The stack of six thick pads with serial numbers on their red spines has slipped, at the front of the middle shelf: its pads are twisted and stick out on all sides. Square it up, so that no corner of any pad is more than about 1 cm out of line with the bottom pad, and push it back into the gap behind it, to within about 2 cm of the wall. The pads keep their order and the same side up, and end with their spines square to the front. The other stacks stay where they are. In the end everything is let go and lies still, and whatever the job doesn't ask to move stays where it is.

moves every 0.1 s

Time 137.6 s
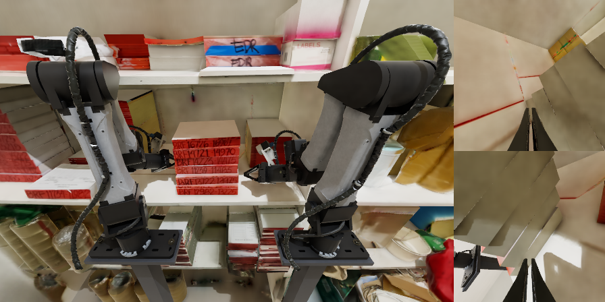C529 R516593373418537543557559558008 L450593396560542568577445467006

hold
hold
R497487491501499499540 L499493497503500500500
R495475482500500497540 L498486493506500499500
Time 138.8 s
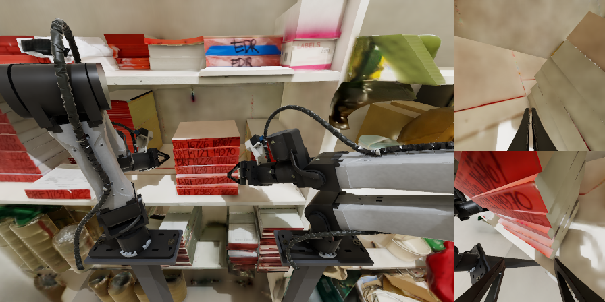C529 R507582355433551554574545549074 L442583389552534579581451468006

R505494506506534484500 L495486484506500499500
R499494511510534484500 L496487483506499498500
R494494512514534485500 L497488483506499498500
R486494513519532488500 L498489483506499498500
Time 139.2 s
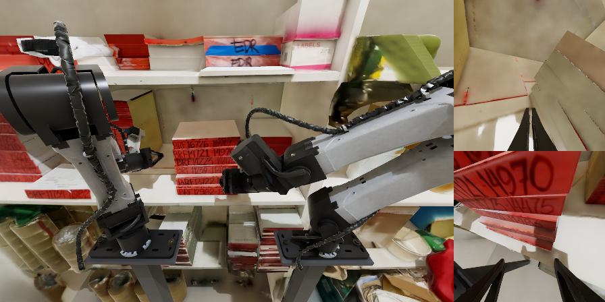C529 R503586353460561568591523533074 L438579384547529584584455469006

R480493512522529491500 L498489484506500498500
R476496514525526494500 L498489485506500499500
R474495513525522497500 L499491486505500498500
R482493511521517500500 L502494489504501498500
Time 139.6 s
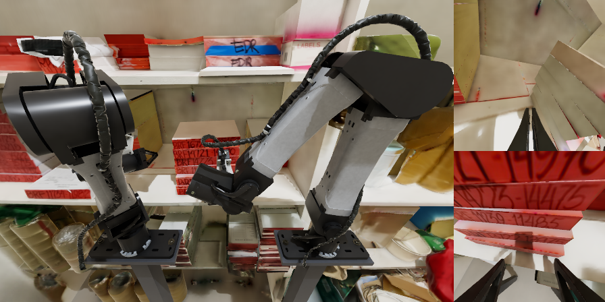C529 R495591355482554582598505518074 L435576380543524587586458470006

R485493510520513501500 L505497493502502497500
R488494509518510500500 L506499496501503497500
R487498507517509497500 L505499498500503497500
R488498504515507497500 L504499498500503497500
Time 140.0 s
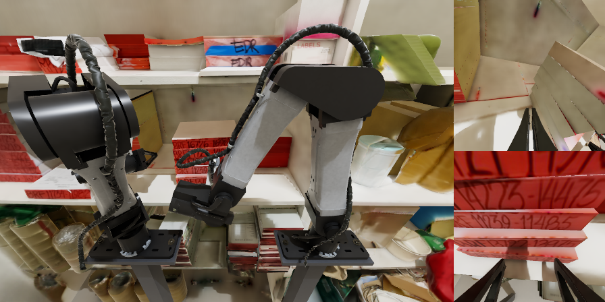C529 R490594358493541591600501507074 L436575379543523588585458469006

R491495503513505498500 L504499498500503498500
R495492504511503498500 L503499499
R496491505508502498500 L502499500
R494490506507501498500
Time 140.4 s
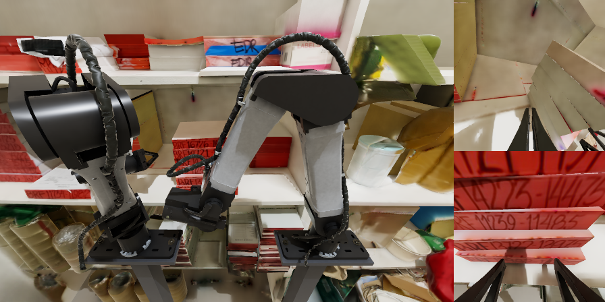C529 R488595358496536593600501504074 L437575378545522587584457468006

R492491508506501499500
R491492508505501498500
R493493508505501497500 L499498501
R495493506505501497500 L499498501
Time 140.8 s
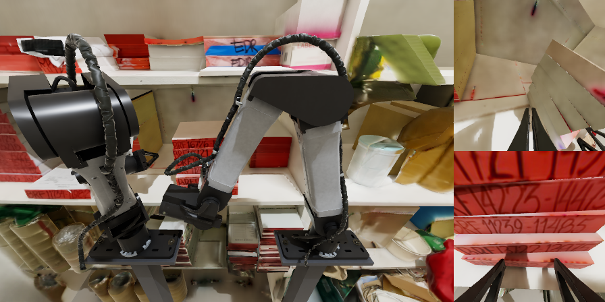C529 R485594360495535593600502504074 L437576378545522586584456468006

R498493504505500497500 L499498502
R499494503504501497500 L499498502
R500494502504501496500 L499498501
R502495502504501496500
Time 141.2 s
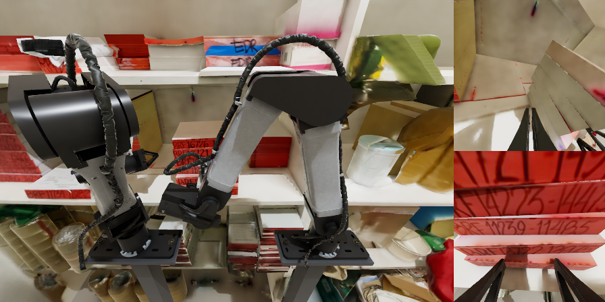C529 R485593360495534594600502505074 L437575378545522586584456467006

R502495502504501497500
R502497502503501497500
R501498501
hold
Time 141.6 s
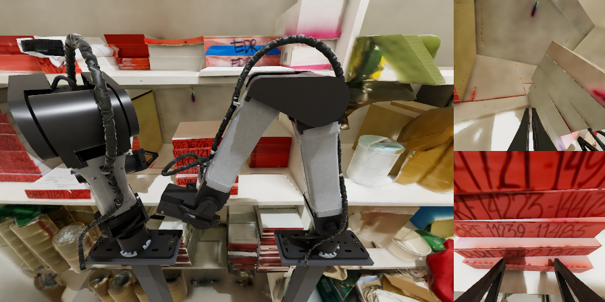C529 R485592360497532595600499504074 L437575379545522587584457467006

hold
hold
hold
hold
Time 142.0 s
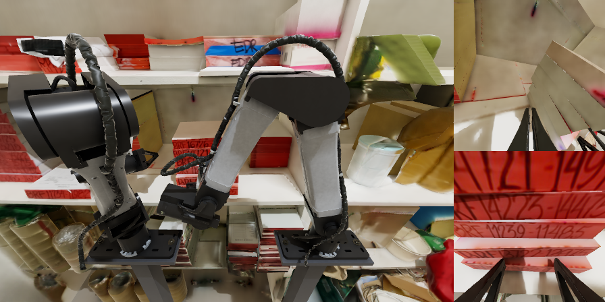C529 R485592361497531595600498504074 L437575379545522587584457467006

R499499501
R499499504500499502500
R500496508502501503500
R501493512503502504500
R503491512504504505500
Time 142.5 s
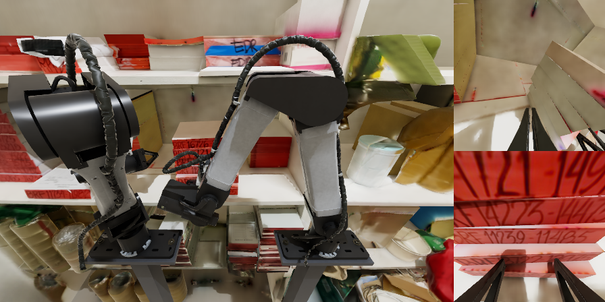C529 R485592363498530595600499503074 L437575379545522587584457467006

R505490513505504505500
R505487518506507507500
R505484524507510508500
R504484526506511508500
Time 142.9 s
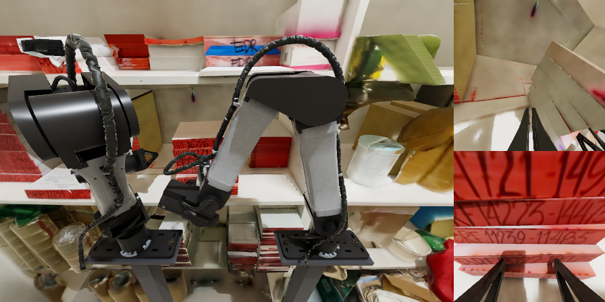C529 R485591363497529596600499503074 L437575379545522587584457467006

R502484528506512508500
R501485528506512508500
R500486526505512509500
R500488525504511509500
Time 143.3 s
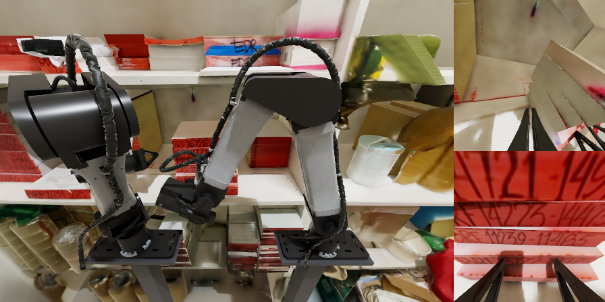C529 R484591364499529596600497502074 L437575379545522587584457467006

R502488531504512510500
R500488527504510510500
R501489524504509510500
R502489526504509511500
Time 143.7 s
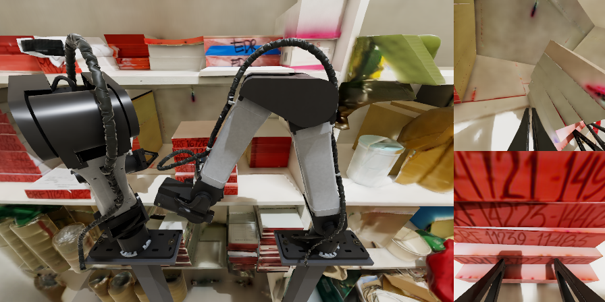C529 R484591365501529596600496501074 L437575379545522587584457467006

R501489525504509511500
R500500500500500500500
hold
R501500501
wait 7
R500501486501495497500
R499502473501490493500
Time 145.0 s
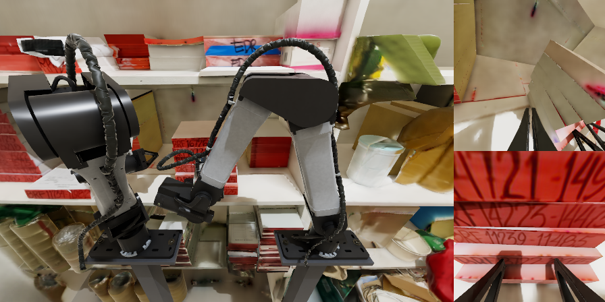C529 R484591364501529596600495501074 L437575379545522587584457467006

R499502467501488491500
R501508469495491496500
R504512476489497503500
R507516487487502506500
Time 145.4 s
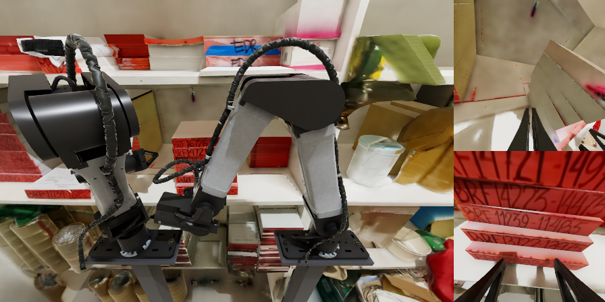C529 R485594358496531595599491507074 L437575379545522587584457467006

R504518491486503507500
R502518493487503507500
R501518494488503505500
R501518495489503504500
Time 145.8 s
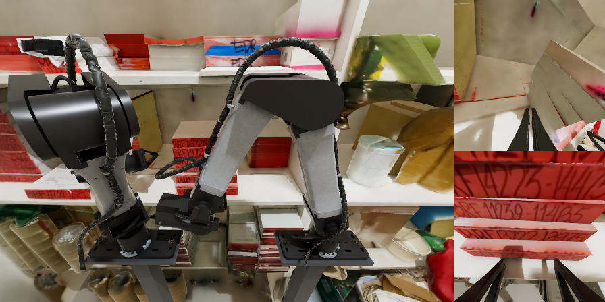C529 R485597357498539592600497503074 L437575379545522587584457467006

R501518496490503503500
R502516495492501502500
R501512497493500501500
R499509500494499501500
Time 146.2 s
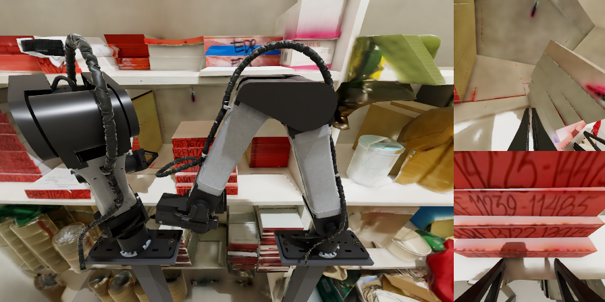C529 R486599358500543590600499500074 L437575379545522587584457467006

R499508499495499500500
R498507497496498500500
R498506494496497499500
R498507494496497499500
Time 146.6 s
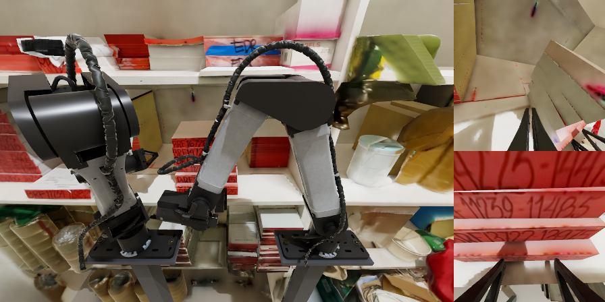C529 R486600359501543590600500499074 L437575379545522587584457467006

R498507494496497499500
R498506494496497499500
R499506494497497499500
R500504496
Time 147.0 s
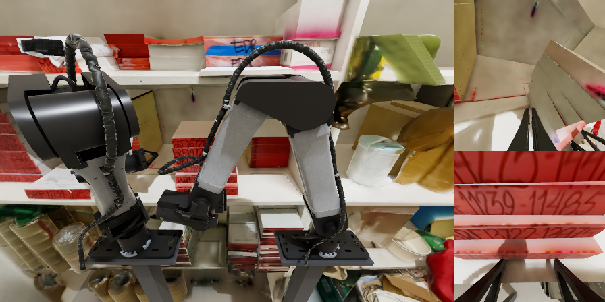C529 R486601358500546589600499500074 L437575379545522587584457467006

R501502497
hold
hold
hold
hold
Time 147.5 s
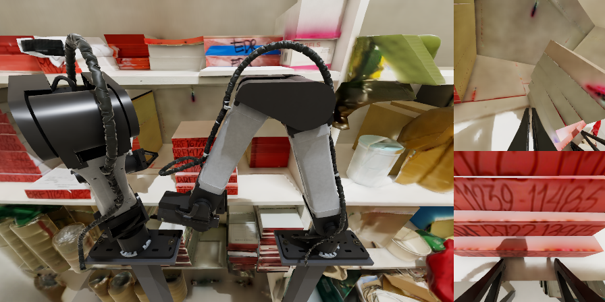C529 R486602358500547589600499501074 L437575379545522587584457467006

hold
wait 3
R500498503
R500498507
R501493511503503502500
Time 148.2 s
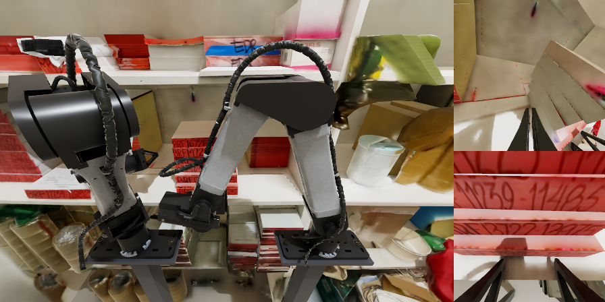C529 R486602358499546589600498502074 L437575379545522587584457467006

R502488515506505503500
R503483518508507504500
R504479520511508504500
R502477524512508505500
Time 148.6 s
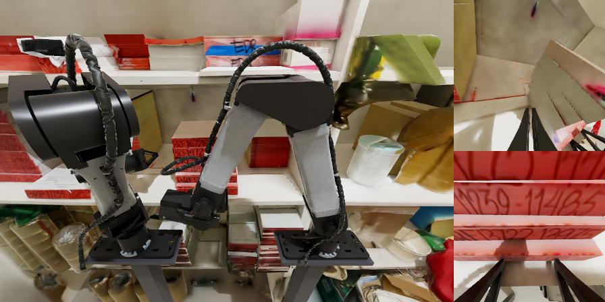C529 R487601359501545589600499500074 L437575379545522587584457467006

R503473531514510506500
R501473535514510507500
R500473537514510507500
R499472539514510508500
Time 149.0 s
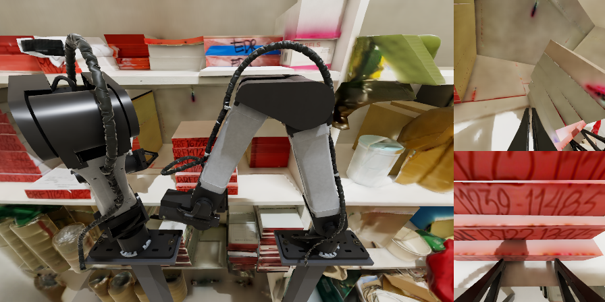C529 R487601360501545589600498500074 L437575379545522587584457467006

R498471541514511509500
R497470539514511510500
R498469550514513511500
R497472550513512510500
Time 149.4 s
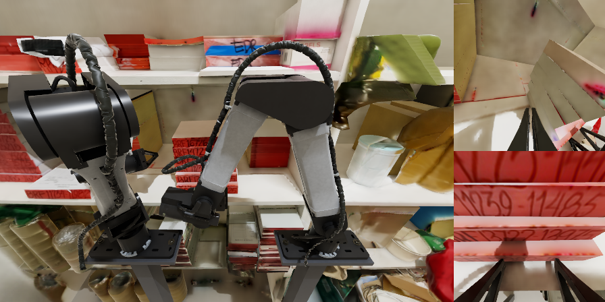C529 R486601360500545590600498501075 L437575379545522587584457467006

R499471558514514512500
R498473558513512511500
R500500500500500500500
R500500500
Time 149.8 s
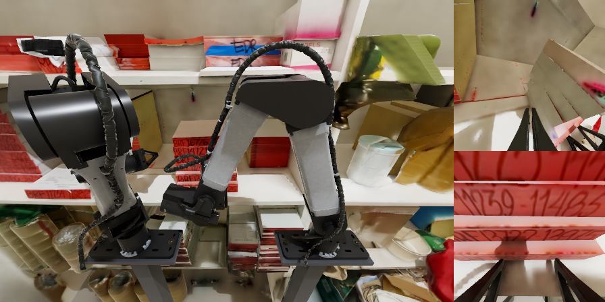C529 R486601361499545589600497502075 L437575379545522587584457467006

R502500495
R503499498
R502499499
hold
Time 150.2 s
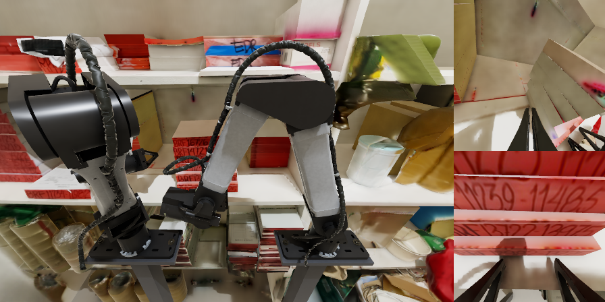C529 R487602360499546589600497502075 L437575379545522587584457467006

hold
hold
hold
hold
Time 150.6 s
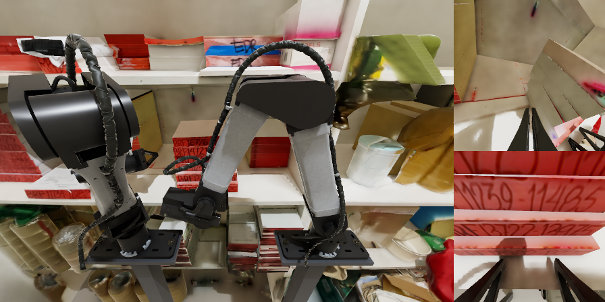C529 R487602360500546589600497502075 L437575379545522587584457467006

R499498501
R499498501
R498498501
R498498501
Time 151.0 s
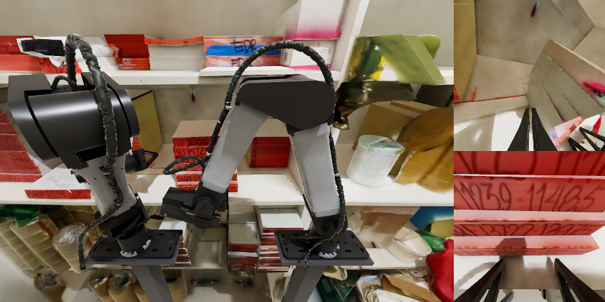C529 R487602360500546589600497502075 L437575379545522587584457467006

R499498501
hold
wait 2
R498496500509500502500
R496494500517500503500
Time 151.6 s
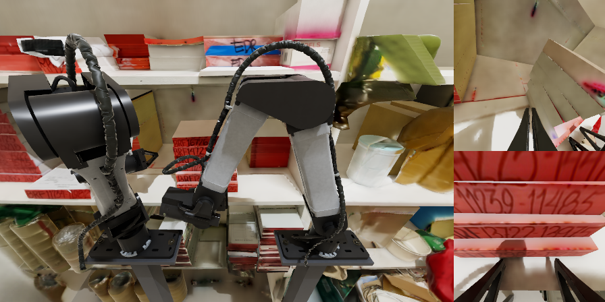C529 R486600360500542591600498501075 L437575379545522587584457467006

R497495500516500502500
R500500500510500501500
R503501501505500500500
R504503500
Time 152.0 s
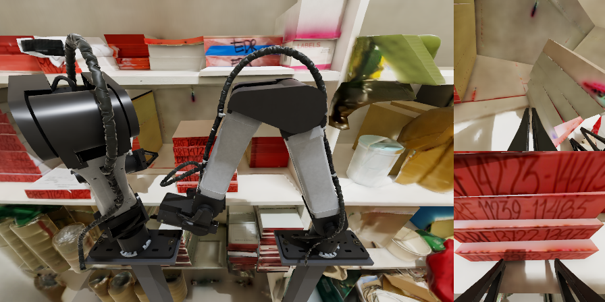C529 R485599360498533594600501501075 L437575379545522587584457467006

R504504500
R504505500
R504505499
R503505499
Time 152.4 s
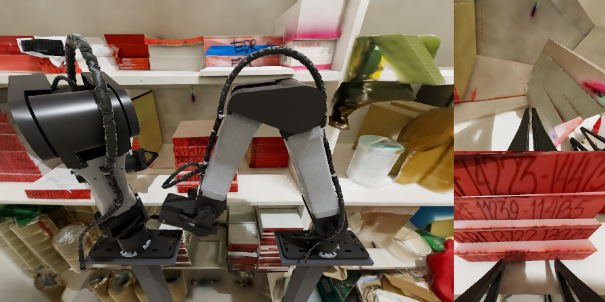C529 R486599360498532595600501501075 L437575379545522587584457467006

R502504499
R500502499
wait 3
R498500498
R497500499499499499500
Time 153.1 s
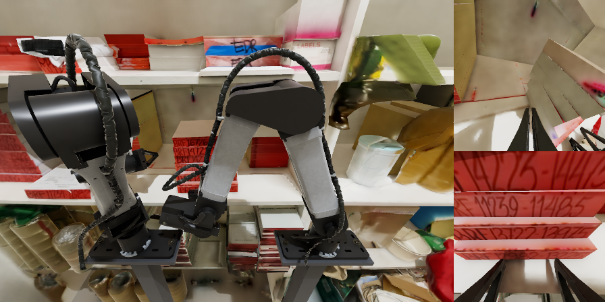C529 R486600360498532595600499502075 L437575379545522587584457467006

R497499501
R497499504
R499496508501502501500
R501493511502504503500
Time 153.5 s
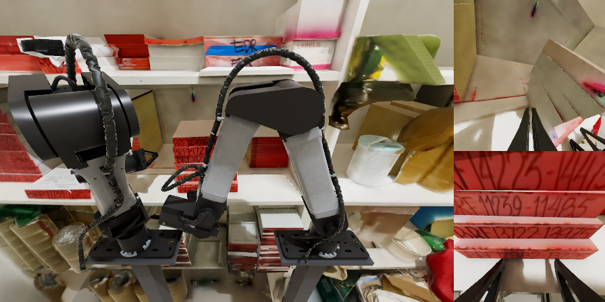C529 R485600360498531595600498503075 L437575379545522587584457467006

R503490513504506504500
R505487516505508505500
R503485520506509506500
R502484522506509507500
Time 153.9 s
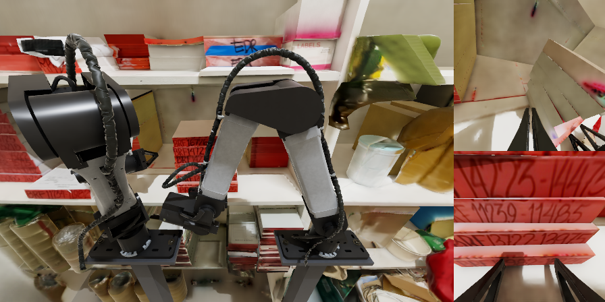C529 R486598362501529596600498500075 L437575379545522587584457467006

R500485526506509508500
R499486530506509509500
R498486533505509510500
R497486534505509513500
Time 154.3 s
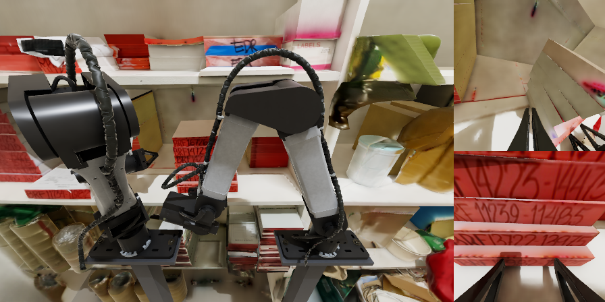C529 R486598362500528596600495501074 L437575379545522587584457467006

R497486536504510514500
R497486535504510515500
R498485546504512516500
R496486546504511515500
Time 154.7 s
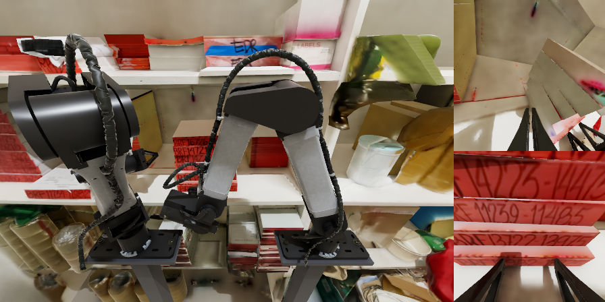C529 R486598363500528596600495501074 L437575379545522587584457467006

R498485551503513516500
R496485551503511516500
R498486544503510515500
R501485548503512515500
